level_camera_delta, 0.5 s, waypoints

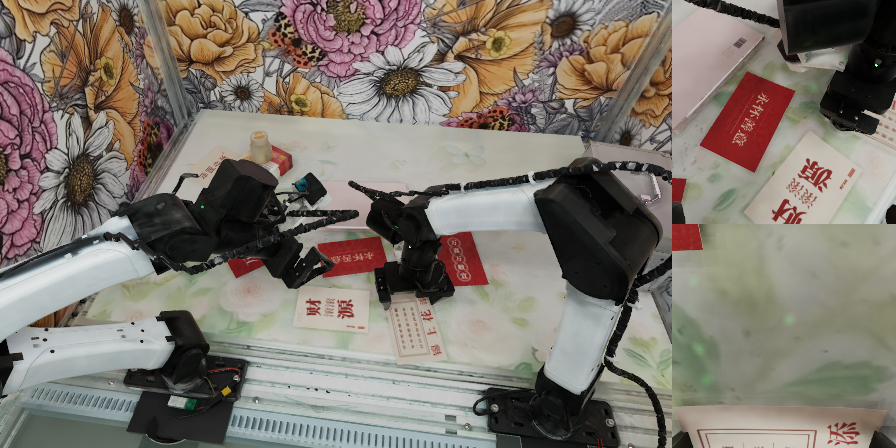R 144 710 417, 1 100 -7, 99 0 11, 90. L -41 535 420, 63 66 41, 55 -2 -83, 94. Camera 723, 0 76 66, 100 0 0

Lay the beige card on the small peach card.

R488410526501538500494 L500496503502498498501
